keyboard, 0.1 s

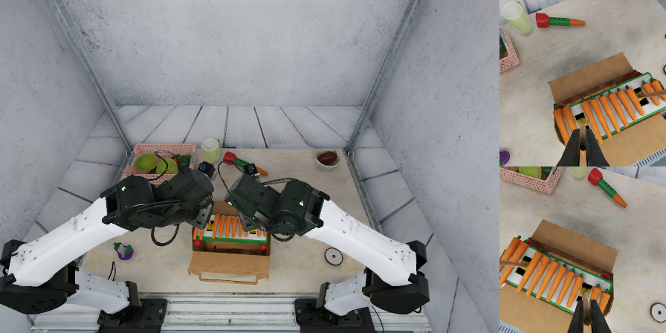R 12 542 330, -21 78 59, 94 0 34, 7. L -115 541 336, 27 78 56, 90 1 -44, 7. Camera 875, 0 75 66, 100 -1 0

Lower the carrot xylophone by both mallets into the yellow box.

R> f6 x7 L> f6 x7
